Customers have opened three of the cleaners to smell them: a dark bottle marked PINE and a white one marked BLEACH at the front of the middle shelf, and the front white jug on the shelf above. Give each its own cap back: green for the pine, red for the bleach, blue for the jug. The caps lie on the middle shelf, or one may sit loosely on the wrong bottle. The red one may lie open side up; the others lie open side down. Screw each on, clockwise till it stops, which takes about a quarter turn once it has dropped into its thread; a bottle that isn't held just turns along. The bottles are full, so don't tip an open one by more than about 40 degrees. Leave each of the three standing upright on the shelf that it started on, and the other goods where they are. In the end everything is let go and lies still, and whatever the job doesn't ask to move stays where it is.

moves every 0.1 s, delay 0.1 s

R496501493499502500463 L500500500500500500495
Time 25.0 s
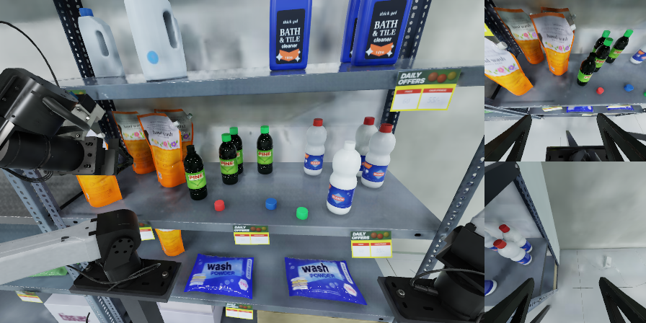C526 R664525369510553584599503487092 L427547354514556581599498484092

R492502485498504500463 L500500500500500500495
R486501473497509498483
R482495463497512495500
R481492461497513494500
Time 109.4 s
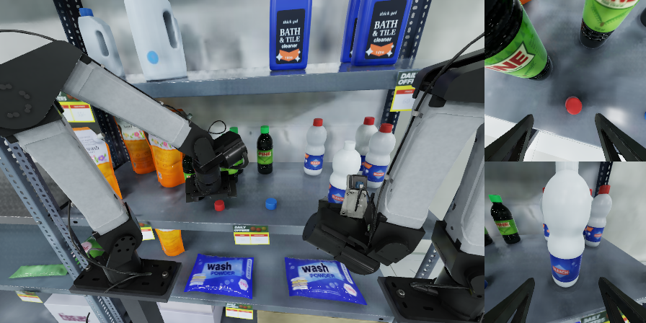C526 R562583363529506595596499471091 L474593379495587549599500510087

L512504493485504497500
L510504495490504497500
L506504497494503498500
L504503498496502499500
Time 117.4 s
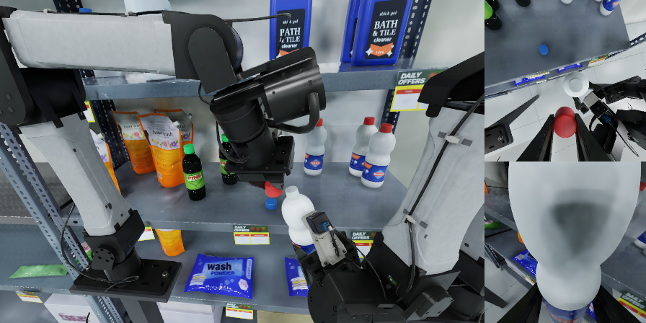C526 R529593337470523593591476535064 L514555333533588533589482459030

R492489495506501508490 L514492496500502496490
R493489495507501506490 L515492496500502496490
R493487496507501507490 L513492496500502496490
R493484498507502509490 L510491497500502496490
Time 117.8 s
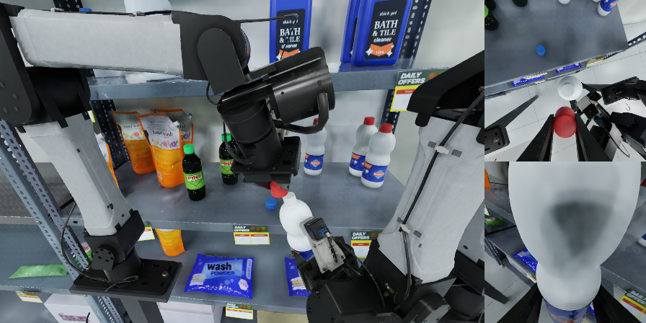C526 R528596336469524592590475537064 L517555333534588533589481459030

R494482499507502509490 L508491497500502496490
R495481499507502508490 L507490497500502497490
R495481500507503508490 L507491497500502497490
R495481500507503508490 L507491497500502497490
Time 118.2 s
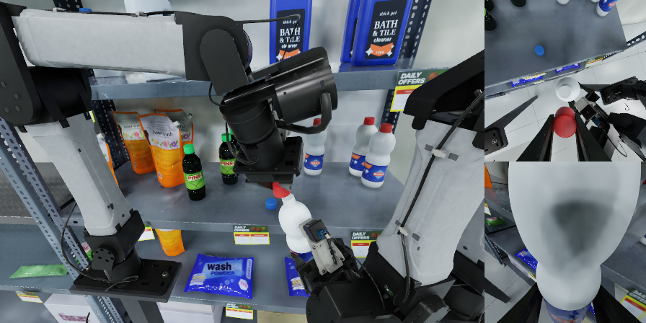C526 R528596336469525592590475537064 L518554333535588533589480458030

R496481500507503508490 L504494497
R499482501508503507490 L503496498
R501485503507503505490 L502498499
R501487503506502504490
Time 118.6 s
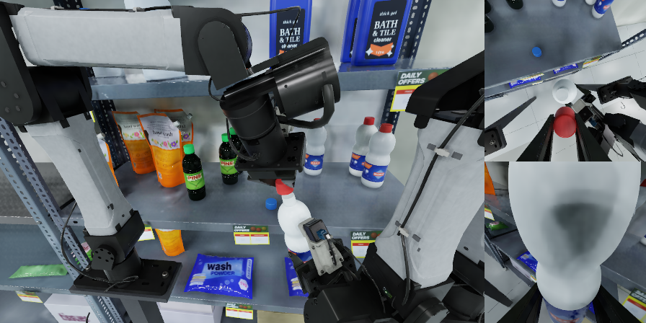C526 R527593335469520593591479535064 L519553332537587533588479457030

R500491502504501502490
R502495502
R503499501
R502501501
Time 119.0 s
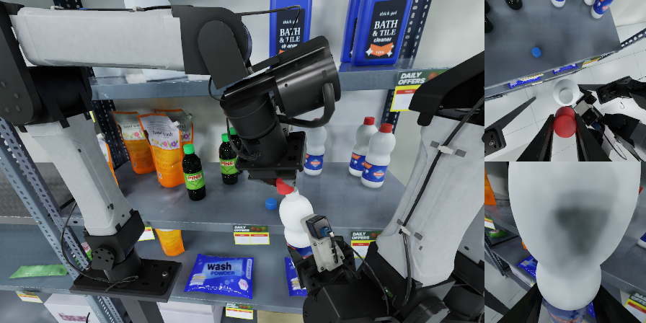C526 R526590335469516594592481534064 L519553332537587533588479457030

R502502501
R502502500
R503503500
R503503500
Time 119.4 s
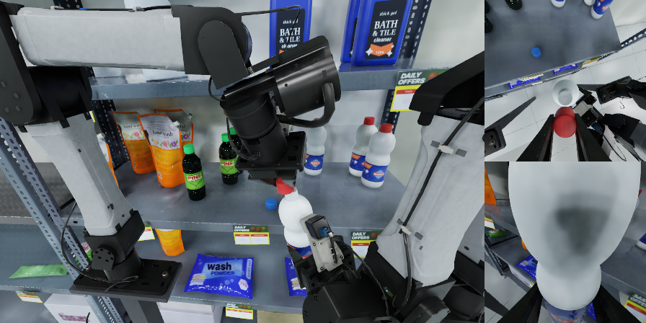C526 R526590335469516594592480534064 L519553332537587533588479457030

R502503501
R502502500
R501502500
hold
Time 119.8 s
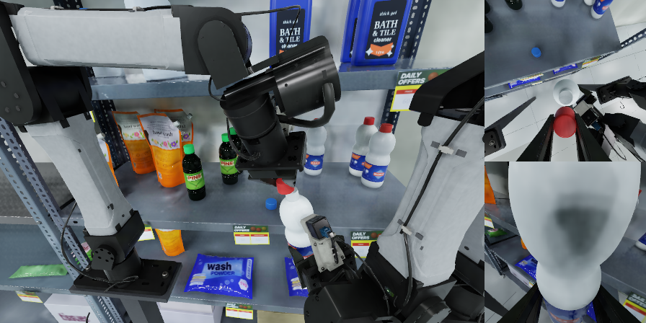C526 R527591335469516594592479534064 L519553332537587533588479457030

hold
hold
L503501505
L505502510
L506503513
